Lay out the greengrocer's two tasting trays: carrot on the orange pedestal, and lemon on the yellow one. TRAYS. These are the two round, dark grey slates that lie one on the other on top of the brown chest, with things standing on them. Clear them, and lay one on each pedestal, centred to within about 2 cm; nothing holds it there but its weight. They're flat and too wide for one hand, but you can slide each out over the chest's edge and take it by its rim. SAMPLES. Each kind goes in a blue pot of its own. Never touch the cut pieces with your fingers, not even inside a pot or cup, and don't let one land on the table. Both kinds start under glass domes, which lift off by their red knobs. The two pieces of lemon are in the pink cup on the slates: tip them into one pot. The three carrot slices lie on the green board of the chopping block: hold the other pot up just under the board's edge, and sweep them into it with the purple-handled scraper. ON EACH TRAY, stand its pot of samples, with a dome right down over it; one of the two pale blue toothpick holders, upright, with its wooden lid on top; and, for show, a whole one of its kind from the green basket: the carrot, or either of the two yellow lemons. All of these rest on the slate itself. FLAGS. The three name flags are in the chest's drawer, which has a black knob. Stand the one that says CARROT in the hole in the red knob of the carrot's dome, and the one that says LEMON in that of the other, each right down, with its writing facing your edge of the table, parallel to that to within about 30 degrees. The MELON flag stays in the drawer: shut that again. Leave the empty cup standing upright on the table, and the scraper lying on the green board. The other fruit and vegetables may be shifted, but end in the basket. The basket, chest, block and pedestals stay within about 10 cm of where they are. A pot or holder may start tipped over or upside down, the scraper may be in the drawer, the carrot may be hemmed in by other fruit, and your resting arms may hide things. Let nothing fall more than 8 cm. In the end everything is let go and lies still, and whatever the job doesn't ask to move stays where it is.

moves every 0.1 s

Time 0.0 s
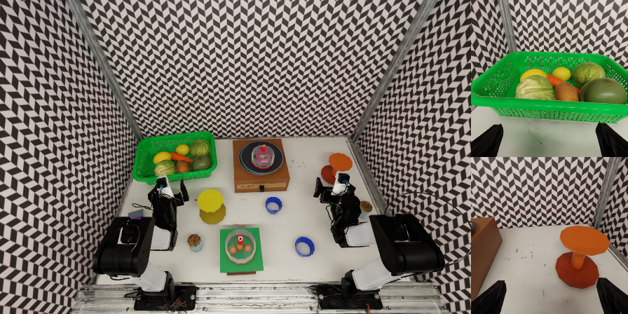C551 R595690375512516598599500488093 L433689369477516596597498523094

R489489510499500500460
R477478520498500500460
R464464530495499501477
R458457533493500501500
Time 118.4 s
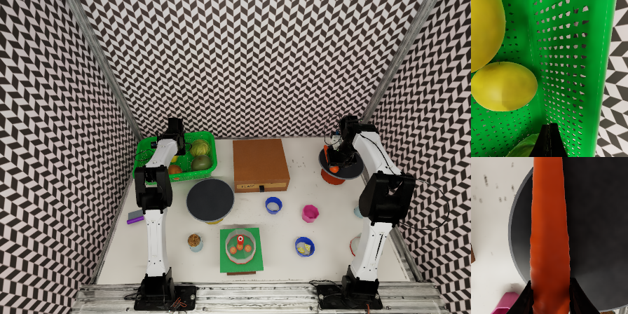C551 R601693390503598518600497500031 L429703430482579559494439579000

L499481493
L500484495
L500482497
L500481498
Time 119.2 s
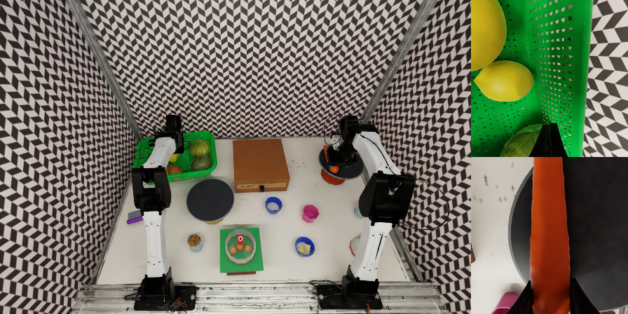C551 R601693390503598518600497500031 L428697429482578560494439579000

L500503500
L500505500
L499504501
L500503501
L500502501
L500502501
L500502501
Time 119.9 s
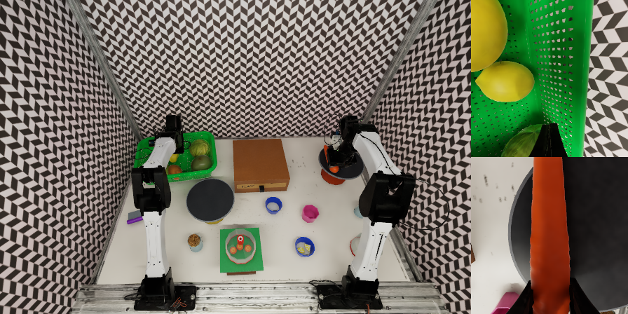C551 R601693390503598518600497500031 L428698428481578559495439579000

L500503501
L500503501
L500503501
L501503500
L500503500
L501503500
L501503500
L501503500
R500500501500500501514 L499498500498506503540
R500500501500500501514 L498493499497511507540
R500500501500500500513 L497490499495517510540
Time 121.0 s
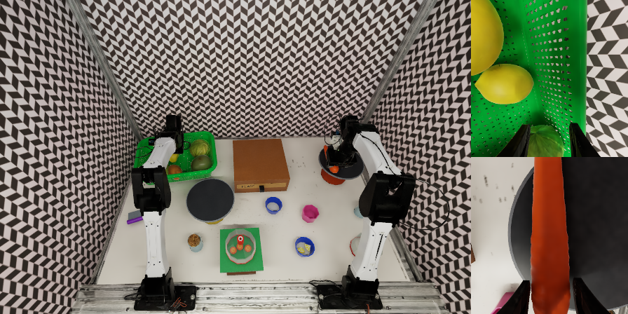C551 R601693390503598518600497500043 L428697429481578559502440580043

L496487498494521512535
L495485498494525514528
L495489496493527515511
R499490498 L496492494492529516500
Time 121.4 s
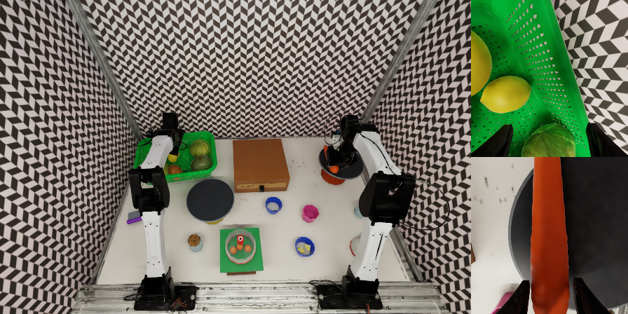C551 R601693390503598518600497500044 L426694429483579559528447580074

R500479496 L497489494492531517500
R500471495 L498488494492533518500
R500471492 L498488493493534518500
R500475489497500501500 L498490492492534518500
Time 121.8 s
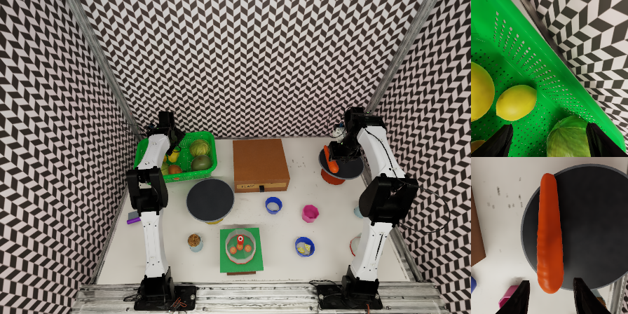C551 R601682391504597522600496500044 L425693428486581557559461571074

R500479487495500501500 L498492491492534518500
R500491489495500501500 L498491491493534518500
R500503492494500501500 L498493492493534518500
R499514493493500501500 L498494491493534518500
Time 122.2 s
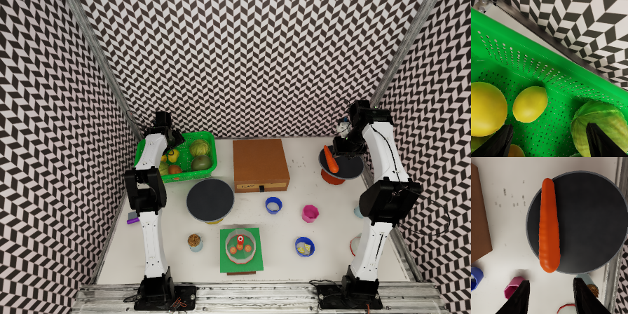C551 R601674389504597522600496500044 L425693426488584554584479550074

R499515496494500501500 L497494491493534518500
R500514499495500501500 L497496491493534518500
R500513500496500501500 L497497491493534518500
R500512501496500501500 L497499492493534518500
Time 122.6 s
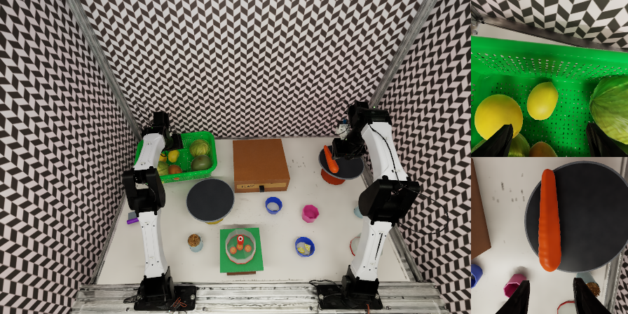C551 R601677388504598519600496500044 L424694423488586550598500522074

R500507501 L497500492493534518500
R500502500 L497502493493533517500
L496504494493533517500
R499497501 L496505495493530515500
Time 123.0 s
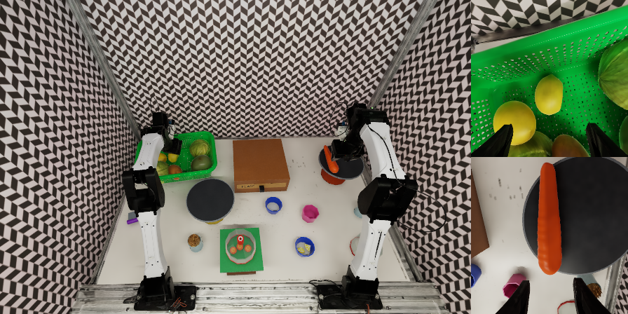C551 R602678388503599517600497500044 L424695421488587548598519490074

R499497501 L496506496494527514500
R500498500 L497506497496519509500
L498505497497512504500
L499505497497506501500
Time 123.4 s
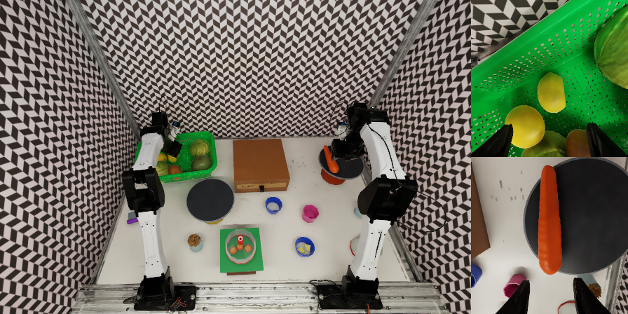C551 R601678388503598517600497500044 L424696421488587547592528471074

L499505497498503499500
L499505498
L499505498
L499505498
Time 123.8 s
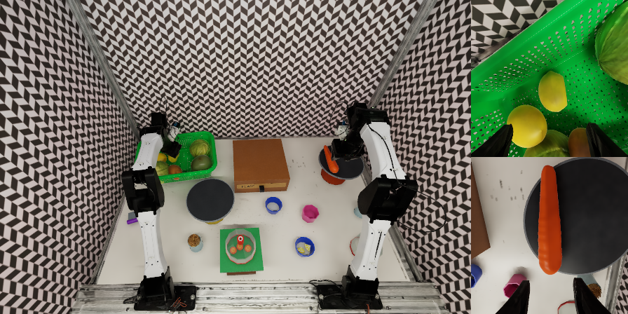C551 R601678388503598517600497500044 L423696421488587547591529470074

L500504498
L502504499
L503503500
L502501500
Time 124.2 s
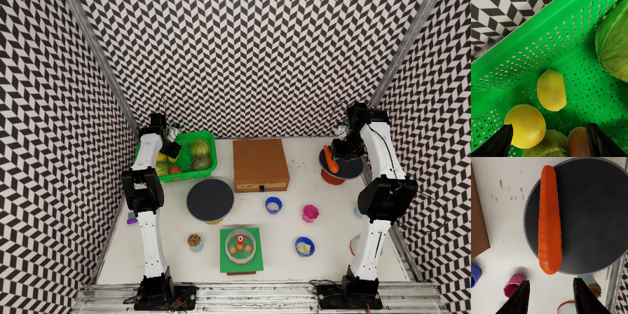C551 R601678388503598517600497500044 L423697420489588546591527469074

hold
L501498501
L500498501
L500498501
L500498501
L500498501
L500498501
L500498501
L500498501
L500498501
hold
L500498501
hold
